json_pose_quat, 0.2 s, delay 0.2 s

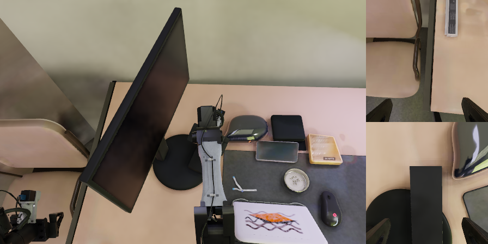R 571 -189 94, 40 2 -92, -36 -92 -18, 92. L 255 311 178, 59 3 -80, 6 -100 0, 90. Camera 142 -205 985, 49 11 -86, 7 -99 -9
{"right": {"position": [0.571, -0.189, 0.094], "rotation": [0.050, -0.958, 0.200, -0.198], "gripper": 0.092}, "left": {"position": [0.255, 0.311, 0.178], "rotation": [0.008, -0.949, -0.028, -0.313], "gripper": 0.090}}

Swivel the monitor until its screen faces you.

{"right": {"position": [0.573, -0.185, 0.090], "rotation": [0.045, -0.958, 0.201, -0.197]}, "left": {"position": [0.256, 0.311, 0.181], "rotation": [0.009, -0.947, -0.027, -0.319]}}
